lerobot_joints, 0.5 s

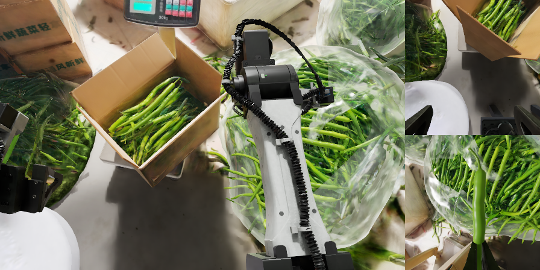R joints 15 119 124 -73 30 89, 474 -108 416, 44 -40 -80, -90 -26 -36, 6. L joints 49 82 102 -93 21 45, 216 308 491, 45 -3 -89, 1 -100 3, 94. Camera 140 -4 932, 42 8 -90, 19 -98 0
{"right_j1.pos": 14.9, "right_j2.pos": 119.1, "right_j3.pos": 124.0, "right_j4.pos": -73.1, "right_j5.pos": 30.0, "right_j6.pos": 89.1, "right_grip.pos": 7, "left_j1.pos": 48.9, "left_j2.pos": 81.7, "left_j3.pos": 102.0, "left_j4.pos": -92.9, "left_j5.pos": 21.0, "left_j6.pos": 44.9, "left_grip.pos": 100}

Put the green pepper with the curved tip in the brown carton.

{"right_j1.pos": 30.1, "right_j2.pos": 117.7, "right_j3.pos": 132.8, "right_j4.pos": -67.3, "right_j5.pos": 23.5, "right_j6.pos": 80.0, "right_grip.pos": 3, "left_j1.pos": 48.9, "left_j2.pos": 81.7, "left_j3.pos": 102.0, "left_j4.pos": -92.9, "left_j5.pos": 21.0, "left_j6.pos": 44.9, "left_grip.pos": 100}
